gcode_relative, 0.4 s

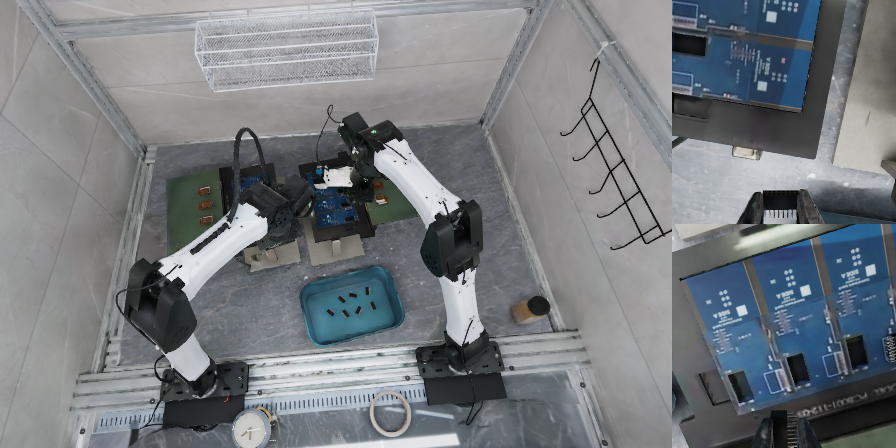R 389 -80 169, 6 23 -97, 99 -13 3, 12. L 298 110 160, 27 13 -95, 30 -95 -5, 19. Camera -112 -12 973, 47 -2 -88, -8 -100 -1

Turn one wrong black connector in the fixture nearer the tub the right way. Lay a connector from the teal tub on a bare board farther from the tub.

T1 G91 G1 X3.6 Y2.8 Z-16.9 A0.3 B0.2 C4.6 S5.7
T2 G91 G1 X95.6 Y62.4 Z3.3 A0.0 B-2.4 C-3.2 S12.3
